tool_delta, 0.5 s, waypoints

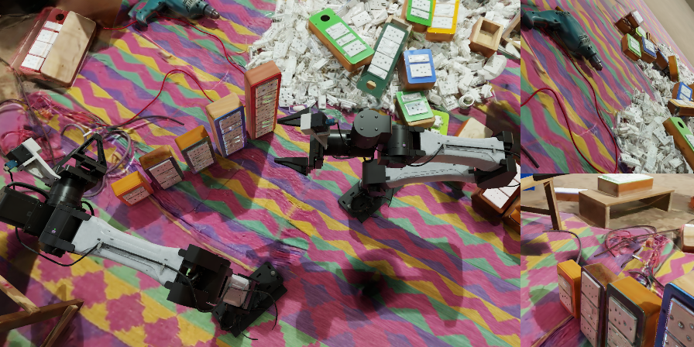R 48 767 326, -99 10 8, 8 -1 100, 89. L -356 731 296, 11 23 97, 73 -68 8, 93. Camera 1073, 0 95 31, 100 0 0

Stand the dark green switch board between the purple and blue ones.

R502500500500501500499 L500500500500500500501
